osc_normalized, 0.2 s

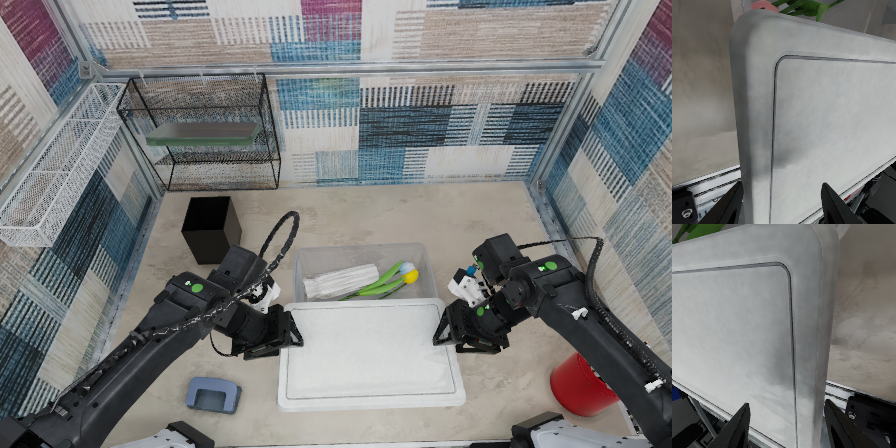R 170 -166 168, -4 50 -87, -7 -87 -49, 52. L 173 130 170, 1 -50 -86, 6 -86 50, 53. Camera -117 30 872, 63 0 -77, -2 -100 -2

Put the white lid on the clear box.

[0.177, -0.001, -0.007, -0.006, 0.012, 0.012, -0.13, 0.173, -0.003, -0.001, 0.008, 0.004, 0.010, -0.17]
